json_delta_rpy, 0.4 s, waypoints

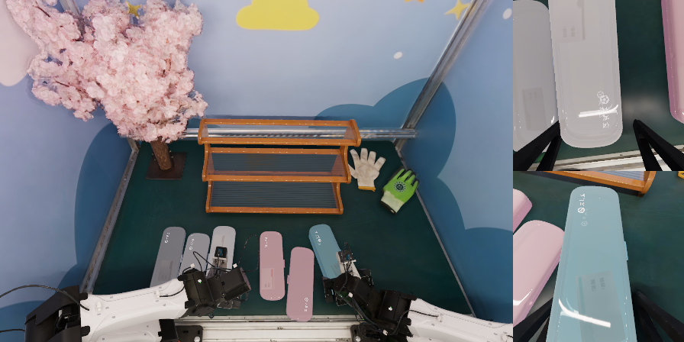R 165 -199 16, 68 12 -72, 21 -98 3, 92. L 126 164 38, 41 -5 -91, -13 -99 0, 92. Camera -117 72 877, 63 -2 -78, -1 -100 2

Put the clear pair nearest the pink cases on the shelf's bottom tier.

{"right": {"position": {"x": 5.2, "y": 6.9, "z": 2.2}, "rotation": {"roll": 2.4, "pitch": -2.1, "yaw": -0.2}, "grip": 1.00}, "left": {"position": {"x": -2.6, "y": 2.1, "z": -18.7}, "rotation": {"roll": -1.2, "pitch": -6.9, "yaw": 4.8}, "grip": 1.00}}
